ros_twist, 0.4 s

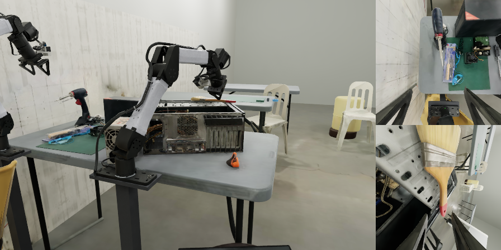R 567 -476 221, 71 0 -70, 69 -11 71, 41. L 270 354 328, 48 0 -88, -1 -100 -1, 92. Camera -613 -773 393, 90 35 -26, 37 -93 0

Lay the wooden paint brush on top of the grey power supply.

right_twist: {linear: {x: -0.002, y: 0.003, z: 0.000}, angular: {x: 0.01, y: 0.00, z: 0.00}}
right_gripper: {position: 0.040}
left_twist: {linear: {x: 0.000, y: 0.000, z: 0.000}, angular: {x: 0.00, y: 0.00, z: 0.00}}
left_gripper: {position: 0.092}
